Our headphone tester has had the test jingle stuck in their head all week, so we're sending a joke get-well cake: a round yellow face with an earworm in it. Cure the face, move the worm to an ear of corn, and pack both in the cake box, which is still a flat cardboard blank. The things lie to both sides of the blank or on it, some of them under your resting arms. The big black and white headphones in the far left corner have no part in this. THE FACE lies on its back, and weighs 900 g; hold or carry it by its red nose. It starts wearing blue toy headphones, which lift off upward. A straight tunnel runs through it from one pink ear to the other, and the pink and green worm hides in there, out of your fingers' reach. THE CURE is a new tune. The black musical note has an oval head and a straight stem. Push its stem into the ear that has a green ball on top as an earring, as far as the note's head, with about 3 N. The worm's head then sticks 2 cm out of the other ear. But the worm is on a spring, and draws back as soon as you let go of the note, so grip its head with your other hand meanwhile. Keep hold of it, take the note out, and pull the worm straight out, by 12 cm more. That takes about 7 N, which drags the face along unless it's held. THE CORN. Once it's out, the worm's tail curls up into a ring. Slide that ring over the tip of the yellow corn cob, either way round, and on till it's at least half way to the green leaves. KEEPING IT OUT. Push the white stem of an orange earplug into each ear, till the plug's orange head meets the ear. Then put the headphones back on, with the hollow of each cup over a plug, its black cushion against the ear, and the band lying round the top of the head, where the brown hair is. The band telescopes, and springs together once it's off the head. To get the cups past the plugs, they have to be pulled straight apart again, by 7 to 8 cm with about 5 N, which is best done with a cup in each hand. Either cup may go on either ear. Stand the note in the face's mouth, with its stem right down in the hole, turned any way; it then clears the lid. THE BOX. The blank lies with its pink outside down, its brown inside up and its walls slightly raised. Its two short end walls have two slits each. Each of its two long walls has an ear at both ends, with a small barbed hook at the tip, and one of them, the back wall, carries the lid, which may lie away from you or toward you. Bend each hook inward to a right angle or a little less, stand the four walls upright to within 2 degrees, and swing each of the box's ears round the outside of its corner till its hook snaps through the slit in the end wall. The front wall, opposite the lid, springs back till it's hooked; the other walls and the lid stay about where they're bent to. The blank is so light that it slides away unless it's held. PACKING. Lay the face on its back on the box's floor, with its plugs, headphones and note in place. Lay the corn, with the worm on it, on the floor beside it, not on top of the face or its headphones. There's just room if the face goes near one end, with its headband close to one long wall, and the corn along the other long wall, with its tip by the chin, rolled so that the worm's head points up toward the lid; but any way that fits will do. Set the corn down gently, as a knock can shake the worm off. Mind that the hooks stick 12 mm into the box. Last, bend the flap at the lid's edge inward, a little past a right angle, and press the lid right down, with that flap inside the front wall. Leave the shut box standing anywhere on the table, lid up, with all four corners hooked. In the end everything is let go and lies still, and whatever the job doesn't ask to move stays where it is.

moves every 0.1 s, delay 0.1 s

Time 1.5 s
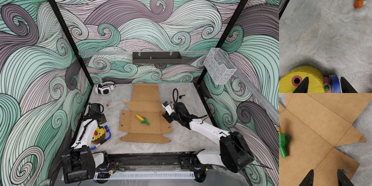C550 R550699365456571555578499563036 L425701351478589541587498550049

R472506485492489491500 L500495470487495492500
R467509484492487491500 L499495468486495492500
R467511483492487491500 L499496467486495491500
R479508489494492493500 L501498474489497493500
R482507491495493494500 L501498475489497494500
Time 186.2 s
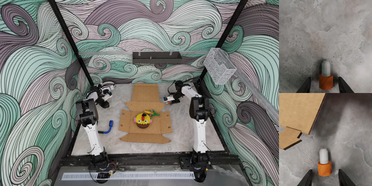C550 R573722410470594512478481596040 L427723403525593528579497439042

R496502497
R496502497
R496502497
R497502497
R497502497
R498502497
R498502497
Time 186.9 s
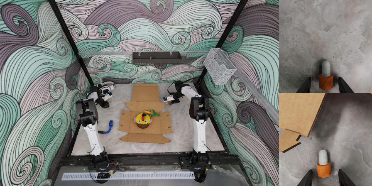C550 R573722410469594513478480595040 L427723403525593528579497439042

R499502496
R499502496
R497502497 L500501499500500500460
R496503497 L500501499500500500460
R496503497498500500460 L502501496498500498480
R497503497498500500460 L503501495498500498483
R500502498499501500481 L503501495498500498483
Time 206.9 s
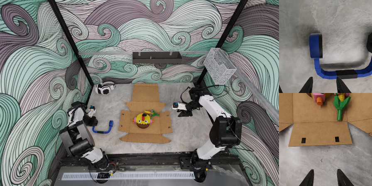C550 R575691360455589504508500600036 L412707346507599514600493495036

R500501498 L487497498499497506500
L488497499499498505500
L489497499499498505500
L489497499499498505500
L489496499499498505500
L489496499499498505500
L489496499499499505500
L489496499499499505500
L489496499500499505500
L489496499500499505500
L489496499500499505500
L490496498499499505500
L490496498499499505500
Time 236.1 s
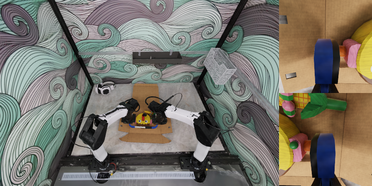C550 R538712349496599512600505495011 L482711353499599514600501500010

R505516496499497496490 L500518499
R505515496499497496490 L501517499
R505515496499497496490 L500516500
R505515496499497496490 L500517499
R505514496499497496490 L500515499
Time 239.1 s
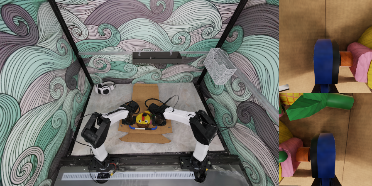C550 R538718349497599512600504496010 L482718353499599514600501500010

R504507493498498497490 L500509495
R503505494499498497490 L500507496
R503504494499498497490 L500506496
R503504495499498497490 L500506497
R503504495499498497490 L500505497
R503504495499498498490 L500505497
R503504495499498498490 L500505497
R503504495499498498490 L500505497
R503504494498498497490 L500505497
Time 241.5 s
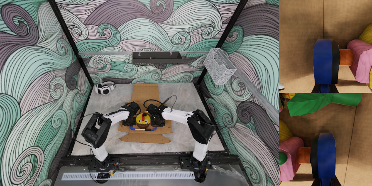C550 R537720349499599511600502497010 L483719351498599513600502502010

R489499500 L513501499
R490499500 L512501500
R491499500 L510501500
R492499500500500500514 L509501500499499499514
R492499500500500500513 L509501500499499499513
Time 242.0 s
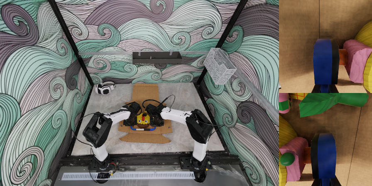C550 R536719349500599511600501497011 L484719351498599513600502501011

R492499500500501501510 L509501500499499499510
R492500499499503501500 L513501501499498496500
R494500498499504501500 L514501501499497495500
R495501499499505501500 L515501501499496494500
R496501498499505501500 L515501501499496494500
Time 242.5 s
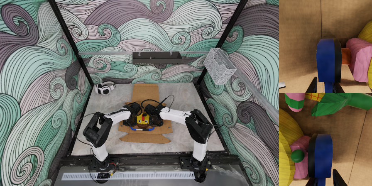C550 R534719349500599512600500502022 L483719351494599513600506498023

R496501498499505501500 L515501501499496494500
R496501498499505501528 L515501501499496494528
R496501498499505501528 L515501501499496494528
R493501498498505503515 L516501501499496494515
R486500501499505506500 L516501501499496493500
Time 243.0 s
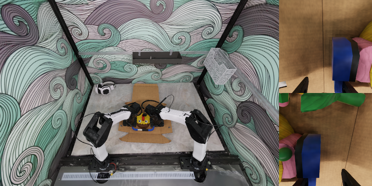C550 R537719348505599511600495502050 L482719350493599512600507498050

R486500502500505507500 L514501502500496493500
R485499502500504507500 L514500503500497493500
R486499502500504507500 L514500503500497493500
R486499502500504507500 L515500503500497493500
R486499502500504507500 L515500503500497493500
R485499502500504507500 L515500503500497493500
R485499502500504507500 L515500503500497493500
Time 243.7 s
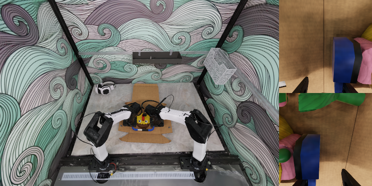C550 R537719348505599511600495501050 L482719350493599511600508500050

R486499503500504507500 L515500503500497493500
R486499503500503507500 L514499504501498493500
R486498503500503507500 L514498504502498493500
R486498503500502507500 L514498505502499493500
R486498503500503507500 L514498504502499493500
R486498503500502507500 L514498504502499493500
R486499502500502507500 L513498504501499493500
R486499502500502507500 L513498503501499494500
R485498502500502507500 L513498503501499494500
R486499502500502507500 L513498504502499494500
R486498503500502507500 L514498505502499493500
R486498503500502507500 L514498505502499493500
R486499503500502507500 L513498504502499493500
R486499502500502507500 L513498504502499494500
R485498502500502507500 L513498504501499494500
R486498502500502507500 L513498504501499494500
R486498503500502507500 L513498504502499494500
R486498503500502507500 L514497505502499493500
R486498502500502507500 L514498505502499493500
R485498502500502507500 L514498504502499493500
R486499502500502507500 L513498504502499494500
R486498503500502507500 L513498504502499494500
R486498503500502507500 L513498504502499494500
R486498503500502507500 L513498504502499494500
R485498502500502507500 L513498504502499494500
R485499502500502507500 L513498504501499494500
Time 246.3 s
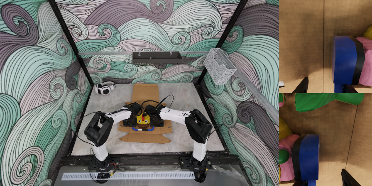C550 R537719348505599510600495500050 L482720350493599510600507501050

R487499502500502506500 L512498504501499494500
R489498503500502505500 L511497504502499495500
R489498503500502505500 L509498505502499495500
R489498503501502505500 L509498505502499496500
R489498503501502505500 L508498505502500496500
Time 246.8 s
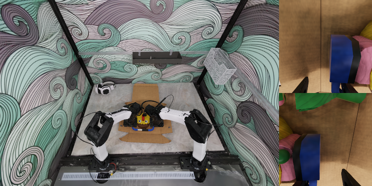C550 R537720348505599510600495499050 L483720349494599509600506502050

R489498503501502505500 L508498505502500496500
R490498503501502505500 L508498505502500496500
R490498503501501505500 L508498505502500496500
R490498503501501505500 L508498505502500496500
R490498503501501505500 L508498505502500497500
R490498503500501505500 L507498505502500497500
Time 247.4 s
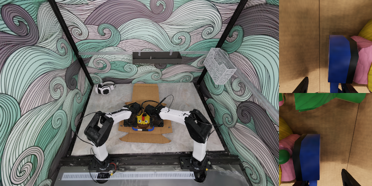C550 R537720348505599510600495499050 L484720349495599509600504502050

R490498503501501505500 L505498504
R490498503501501505500 L504498503
R491498503501501504500 L503498503
R492498503501501504500 L503498503
R492498503501501504500 L503498503
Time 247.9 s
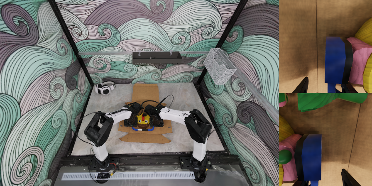C550 R536720348504599510600496499050 L485720350497599510600503502050

R492490502501501504500 L503491502
R492483501500501504500 L503484501
R492476500501501504500 L502477499
R493471499501501504500 L500474496
R497467497501501504500 L496468494
R500462496501501504500 L493465493
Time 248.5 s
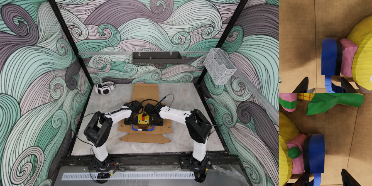C550 R536716348504599510600496498050 L486715351497599511600502502050

R507458500502501505500 L486463496501499500500
R514458503502502505500 L479463501
R519468516504502505500 L478471514502500499500
R521478529505502505500 L478478528504500498500
R516486530506500505500 L483486528504501498500
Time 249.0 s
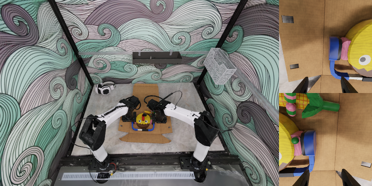C550 R541706350503599511600498495050 L482703354499599513600501504050

R513489534507499506500 L487491532504502498500
R509491539509498506500 L490496536504502497500
R507492540510499507500 L491499537504502497500
R508494545510499507500 L491500541506502497500
R509497547510499506500 L492500543507502496500
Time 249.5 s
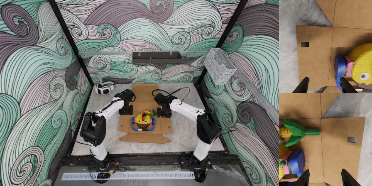C550 R550705362501599516600500491050 L477700367502598518600497505050

R507498545509499506500 L493500542507502496500
R507498546510499506500 L493502544508502496500
R506496545510498507500 L493504543508502496500
R502495537509498506500 L495503535507502497500
R501495536509498506500 L495504532506501497500
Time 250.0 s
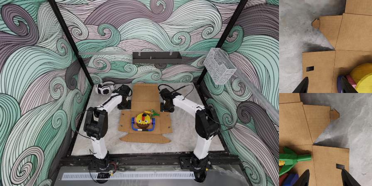C550 R557706376499598522599504488050 L474702381506597524600493505050

R500495533508498506500 L496504530506501497500
R500495533508498506500 L496504531507501497500
R498494527507499505500 L496503524506501498500
R497493524507499505500 L497502522505501498500
R496493523507498505500 L498500521505501498500
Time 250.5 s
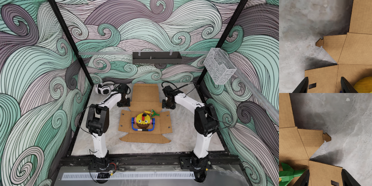C550 R561707384497597526599506488050 L472705389507596527599491505050

R496493523507498505500 L497500521505501498500
R498494522507499504500 L496501519505501498500
R497494521507499504500 L496501517505501499500
R496493521507499504500 L497501518505501499500
R497493522507499505500 L497501518505501499500
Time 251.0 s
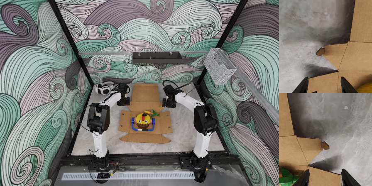C550 R562708387497596528599507488050 L472706393509595529599489505050

R496493520507499505500 L497500517504500498500
R495493517506499504500 L496499514504500499500
R493492515506498504500 L497498512504500499500
R493493513505498504500 L498497510504501499500
R493493513505498504500 L498498509503501499500
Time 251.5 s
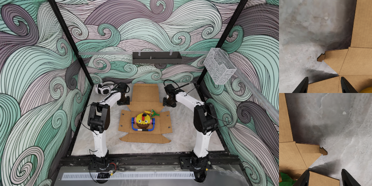C550 R563708389496596529599508487050 L472707395509595531599489505050

R493492513505498504500 L498498509503501499500
R493492513505499504500 L498498509503501499500
R493492512505499504500 L497498509503500499500
R494493512505499503500 L497498509503500499500
R494494511505499503500 L497498509503500499500
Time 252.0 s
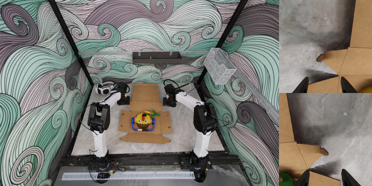C550 R563708390496596529599508488050 L472707396510595531599488505050

R494493511505499503500 L497498509503500499500
R494494511505499503500 L498498508503500499500
R494494511505499503500 L498498508
R494494511505499503500 L499499505
R494494511505499503500 L500499504
R494493511505499503500 L500499503
R494494510504499503500 L500500503
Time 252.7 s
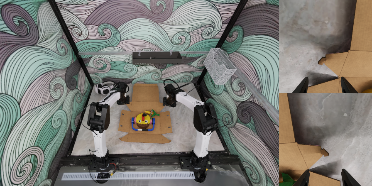C550 R563707390495595530599509488050 L471706397510594532599488505050

R495495508503499503500 L500500503
R496495506503499502500 L500500503
R497496505502499502500 L500500503
R497497505 L500500503
R497497505 L500500502
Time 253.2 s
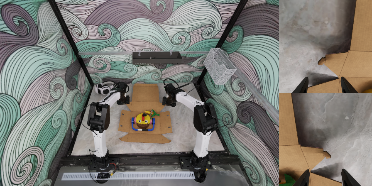C550 R562707392494595532599510488050 L471707397510594533599488505050

R497497505 L500499502
R497497505 L500499502
R497497505 L500499502
R498497504 L500499502
R498497504 L500499502
R499498503 L500499502
R499498502 L500499502
R500498502
R500498502
R500498502
R500498502
R500498502
R500498502
R500499502
hold
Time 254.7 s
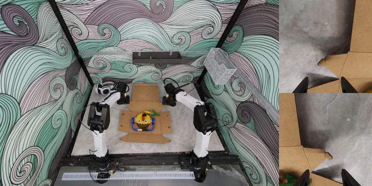C550 R561706392493594533599511489050 L471706398510594533599487504050

hold
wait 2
R500504503 L501503504
R500508505 L502506507
R500510505500499500500 L502507508
R500511505 L502508506
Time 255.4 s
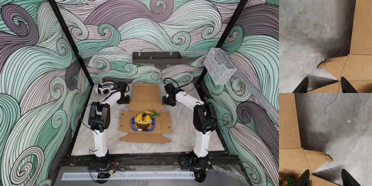C550 R561707393493594533599512489050 L472707399510594533599487504050

R500509504 L501507505
R500509504 L501505505
R500510503 L501506505
R500510502 L501507504
R500509501 L501506503
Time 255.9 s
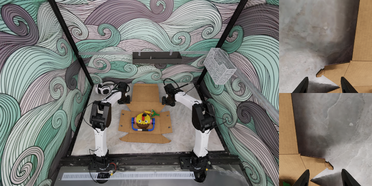C550 R561710395492594534599512490050 L472710401510594533599487504050

R500507500 L501503501
R500505498
R501505498
R501504497
R501504497
R501504497
R501504497
R501504497
R501504497
R501504497
R501504497
R501504497
R501504497
R501504497
R501503498
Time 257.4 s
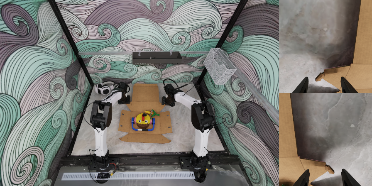C550 R561712396492594534599512490050 L472711402511594533599487504050

R500502499
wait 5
R499502500 L500502501
R499505502 L501505501
R499506502 L501506502
R499506502 L501507502
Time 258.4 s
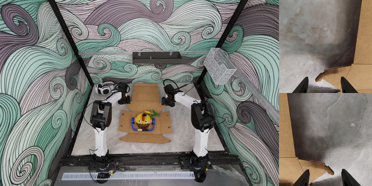C550 R561713396492594533599512490050 L472712402511594533599487504050

R499503501 L501506502
L500506501
R500500500500500500460 L500507500499500501460
R500500500500500500460 L500507500499500501460
R500500500500500500468 L500507500499500501469
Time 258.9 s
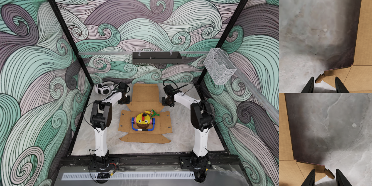C550 R561714396493594533599511490021 L472712402510593534599487504021

R498500500500499501489 L500506500499500500490
L500506500
L500506500
L500506500
L500506500
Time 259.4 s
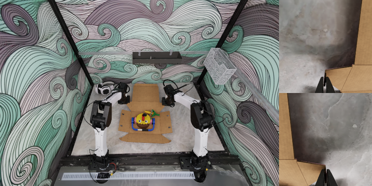C550 R561714396492594533599511492003 L472712402510593534599488503003

L500506500
R499500500500502498498 L500505499498499502498
R499500499500502496498 L500504499498499505498
R500499500499502492498 L499502498498499508498
R502499500499503488498 L499500497498499511498
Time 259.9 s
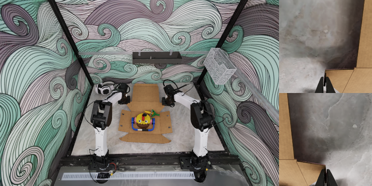C550 R561714396493594533599510492003 L472714403509593535599489503003

R502498500499503486498 L499498496498499513498
R502495498499502485498 L498497495498499514498
R502494498499502485498 L498496495498499514498
R502494498498502485498 L497496495498499514499
R502494498499502488498 L497496495498499512499
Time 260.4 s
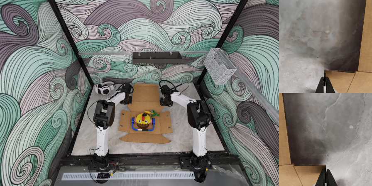C550 R561715397507594532600496491002 L472714403496594535600504503003

R503494497499501490498 L497496495498499510499
R503493497499500493498 L497496495498499507499
R502493497499500494499 L496496495498499505499
R502494498499499494498 L496496495497500504499
R502494498499499495498 L496496495497500504499
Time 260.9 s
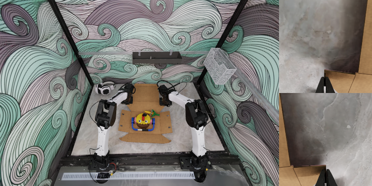C550 R561715397513594531599490489002 L472714403489593535599510504002

R502494498499499495498 L497496495497500504499
R502494498500499495498 L496495495498500504499
R502494498500499495499 L497495495498500503499
R502494498500499495498 L497496495498500503499
R502494498500499495498 L496496495498500503499
R502494498500499495498 L497495495498500503499
R502494498500499496498 L496495495498500503499
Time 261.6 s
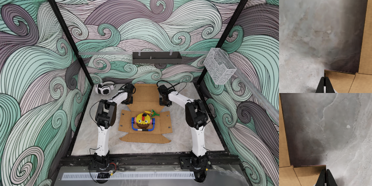C550 R561715397513594531599490489002 L472714403489593535599510504002

R503495498500499496498 L496496495498500503499
R503497499500499497498 L497495495498500503499
R503497499500499497498 L497496495498500503499
R503497499500498497498 L496496495498500503499
R503497499500498497498 L496495495498500503499
R503497499500498497498 L497496495498500503499
R502497499500498497498 L497496495498500503499
R503497499500498497498 L496496495498500503499
R503497499 L496496495498500503499
R502497499 L497496495498500503499
R502497499 L497496495498500503499
R503497499499499498540 L496496495498500503540
R503497499499499498540 L496496495498500503540
